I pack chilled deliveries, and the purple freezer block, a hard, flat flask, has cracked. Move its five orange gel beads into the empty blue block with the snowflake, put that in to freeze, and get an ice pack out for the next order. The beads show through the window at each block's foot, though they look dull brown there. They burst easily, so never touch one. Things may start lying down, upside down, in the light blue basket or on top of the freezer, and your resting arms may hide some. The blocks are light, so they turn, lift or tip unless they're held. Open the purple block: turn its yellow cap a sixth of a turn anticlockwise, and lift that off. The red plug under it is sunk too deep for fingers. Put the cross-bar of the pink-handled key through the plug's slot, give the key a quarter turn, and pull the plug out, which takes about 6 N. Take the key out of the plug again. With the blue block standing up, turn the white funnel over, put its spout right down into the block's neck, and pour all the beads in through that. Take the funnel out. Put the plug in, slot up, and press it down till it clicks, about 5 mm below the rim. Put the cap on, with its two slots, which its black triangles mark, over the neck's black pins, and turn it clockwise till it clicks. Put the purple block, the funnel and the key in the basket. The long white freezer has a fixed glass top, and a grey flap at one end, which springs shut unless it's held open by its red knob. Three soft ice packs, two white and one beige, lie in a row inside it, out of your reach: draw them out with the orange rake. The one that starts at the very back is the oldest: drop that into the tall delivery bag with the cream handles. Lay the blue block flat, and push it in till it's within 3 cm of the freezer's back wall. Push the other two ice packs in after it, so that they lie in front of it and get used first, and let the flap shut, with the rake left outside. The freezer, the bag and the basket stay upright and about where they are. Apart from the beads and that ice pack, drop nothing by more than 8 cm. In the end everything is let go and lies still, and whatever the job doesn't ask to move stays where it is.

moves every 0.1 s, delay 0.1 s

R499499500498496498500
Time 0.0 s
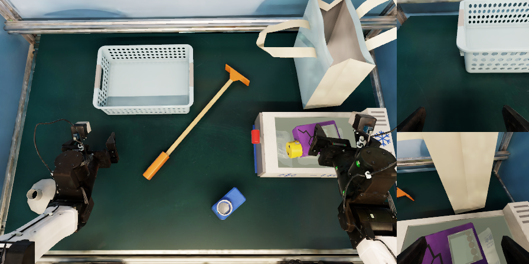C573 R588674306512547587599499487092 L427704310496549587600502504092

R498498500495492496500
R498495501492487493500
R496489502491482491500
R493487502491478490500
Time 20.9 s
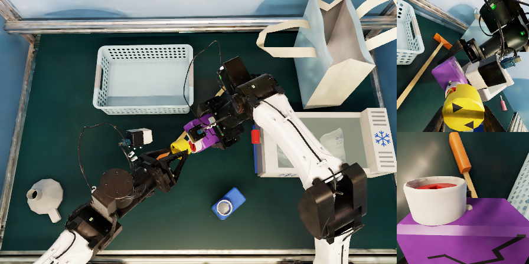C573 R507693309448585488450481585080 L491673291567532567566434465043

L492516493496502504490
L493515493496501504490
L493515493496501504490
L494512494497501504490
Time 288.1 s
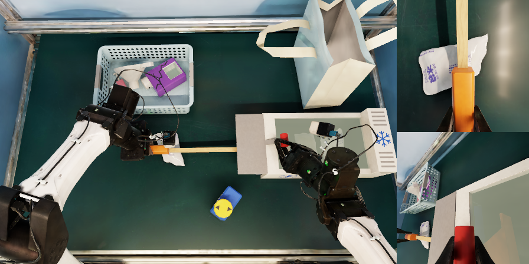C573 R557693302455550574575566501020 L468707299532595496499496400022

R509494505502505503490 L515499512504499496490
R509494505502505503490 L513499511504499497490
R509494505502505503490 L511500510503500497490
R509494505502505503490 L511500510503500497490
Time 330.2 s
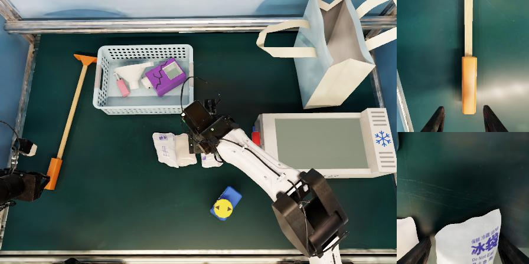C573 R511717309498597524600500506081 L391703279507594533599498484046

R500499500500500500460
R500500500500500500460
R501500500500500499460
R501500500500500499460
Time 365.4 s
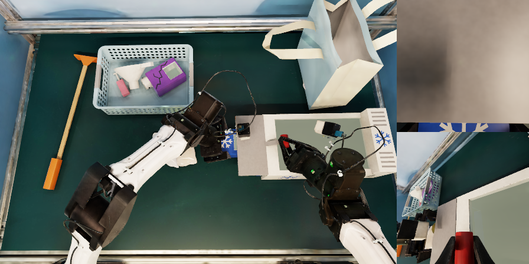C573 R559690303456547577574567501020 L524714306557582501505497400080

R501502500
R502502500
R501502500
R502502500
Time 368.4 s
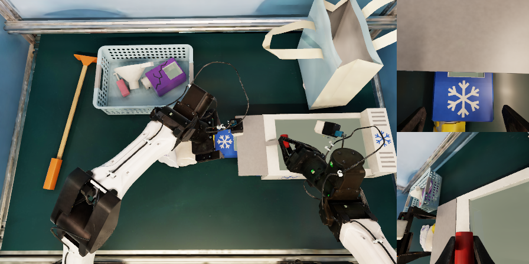C573 R559690303456547577574567501020 L517704306557582500506496400083

R502502500 L464481498499490504472
R501502500 L458494498499488504493
R502502500 L455499502500485504500
R502502500 L455498504501485503500
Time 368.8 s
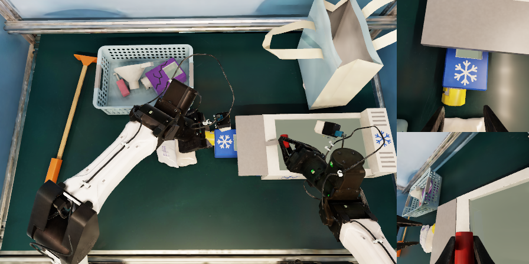C573 R559690303456547577574567501020 L507698305556583504514495401046

R502502500 L455492510504483502500
R501502500 L456489512505483502500
R501502500 L453491508504483503500
R502502500 L464493507503487503500
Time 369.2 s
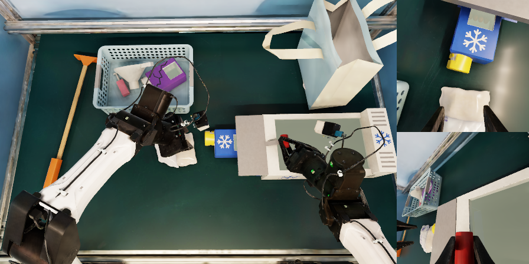C573 R559690303456547577574567501020 L493698305552585510528493404046

R502502500 L463494506503486503500
R502502500 L460496504502486503500
R502502500 L452498501501484504500
R501502500 L460496504502486504500
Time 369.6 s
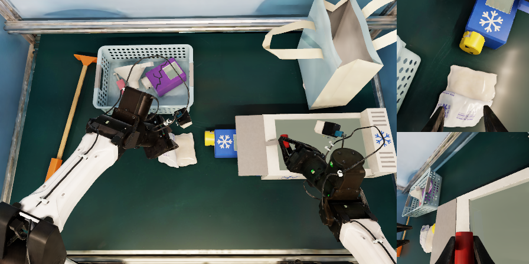C573 R559690303456547577574567501020 L482698305549586515540493409046

R502502500 L461496502501486504500
R502502500 L459498498499486505500
R502502500 L451500494498484505500
R502502500 L457500495498486505500
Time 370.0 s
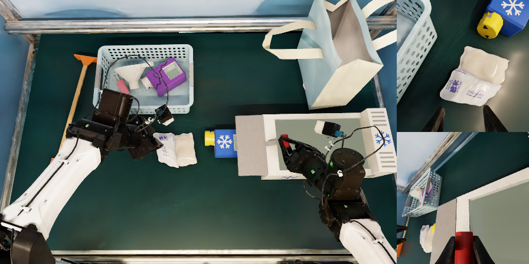C573 R559690303456547577574567501020 L471698306545587520552493415046

R501502500 L457500495498486505500
R502502500 L457500496498486505500
R502502500 L450501495498484506500
R501502500 L460500495498487505500
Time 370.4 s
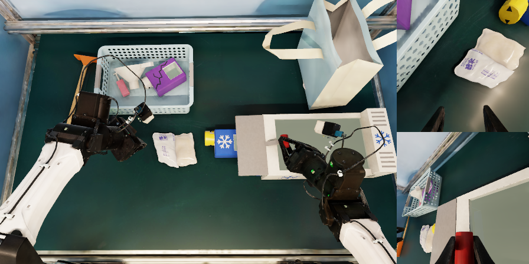C573 R559690303456547577574567501020 L458698305540589523563492423046

R502502500 L461499494499487505500
R502502500 L459500494498487505500
R502502500 L450501493498484506500
R502502500 L460500495498487505500
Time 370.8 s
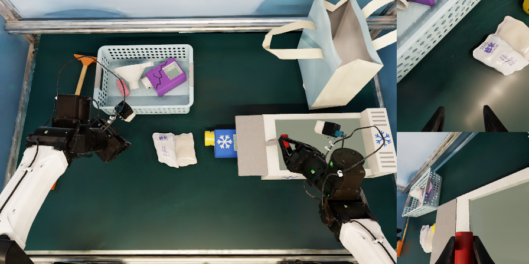C573 R559690303456547577574567501020 L447698305534590526573492432046

R501502500 L461499494498487505500
R501502500 L459498495498487505500
R502502500 L451497496499484506500
R501502500 L460496496499487506500
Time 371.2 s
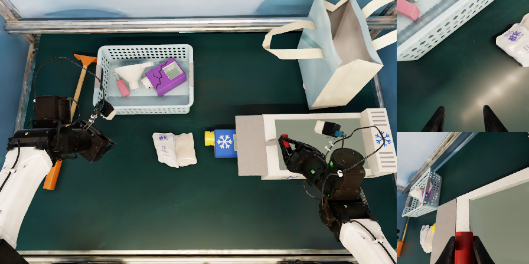C573 R559690303456547577574567501020 L435699305529591528581492442046

R502502500 L461496497499487506500
R502502500 L459497498499487505500
R501502500 L451496500499485505500
R501502500 L458496502499487505500
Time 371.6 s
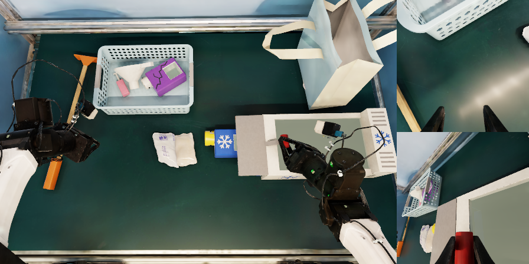C573 R559690303456547577574567501020 L423699304523593530588493453046

R502502500 L460497502498487505500
R502502500 L459501500497486504500
R501502500 L454504497496485503500
R502502500 L462504496496487503500
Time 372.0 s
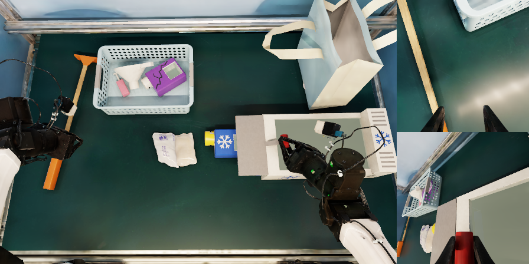C573 R559690303456547577574567501020 L412698305517593532593495465046

R502502500 L468505499497489504500
R502502500 L473507502498491504500
R501502500 L473508503499491504500
R501502500 L472508504499491504500
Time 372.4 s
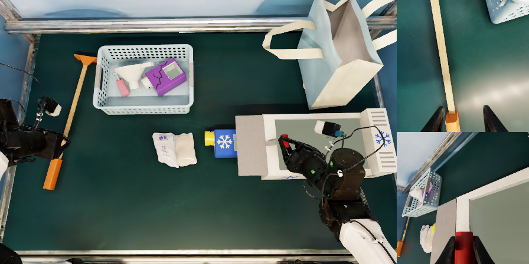C573 R559690303456547577574567501020 L403699305513594531596495474046

R502502500 L474505505500492505500
R502502500 L479502506501494505500
R502502500 L483503506501495504500
R501502500 L485505506501496504500
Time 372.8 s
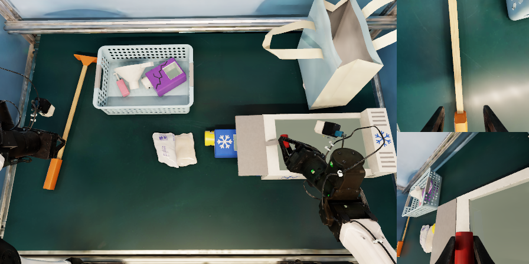C573 R559690303456547577574567501020 L399701305511594531598496479046

R501502500 L486508506500496504500
R501502500 L486509505500496504500
R502502500 L487510505500496504500
R502502500 L488507504500496503500
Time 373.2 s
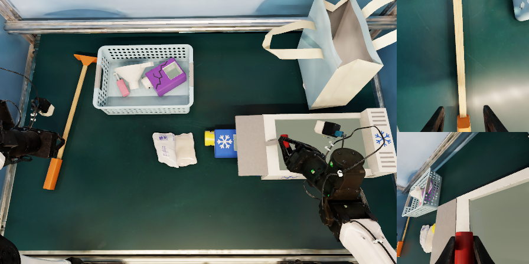C573 R559690303456547577574567501020 L398703306510594531598496480046

R501502500 L489506502500496503500
R501502500 L490504501499497503500
R502502500 L490503501499497503500
R502502500 L490503500499497503500
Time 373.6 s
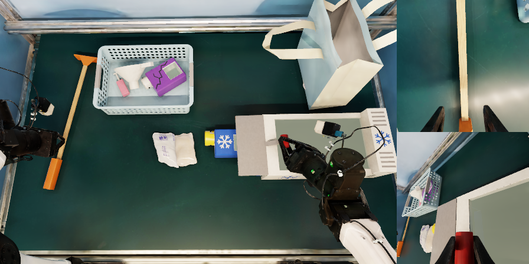C573 R559690303456547577574567501020 L397704307510594532598496481046

R501502500 L490503500499497503500
R501502500 L491501501500498503500
R501502500 L494500501
R502502500 L497500502
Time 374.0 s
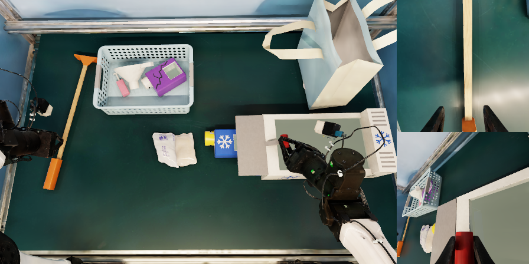C573 R559690303456547577574567501020 L395705306508595531598498483046

R502502500 L499499502
R501502500
R501502500
R501502500
